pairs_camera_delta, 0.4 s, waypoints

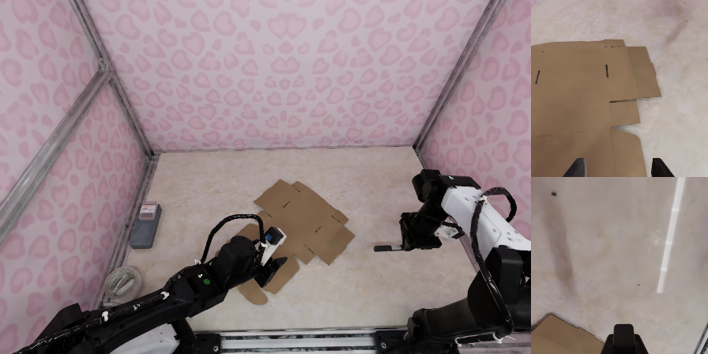R 400 194 794, -4 70 72, 4 72 -70, 11. L 32 209 765, 69 -10 72, 62 60 -51, 46. Camera 866, -2 -64 -76

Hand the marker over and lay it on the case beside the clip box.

R: position x=-153 y=-39 z=+37 rotation rx=+1.2 ry=-13.9 rz=-17.6 grip=-11 | L: position x=-3 y=-1 z=+2 rotation rx=+0.3 ry=-0.6 rz=-1.7 grip=-1
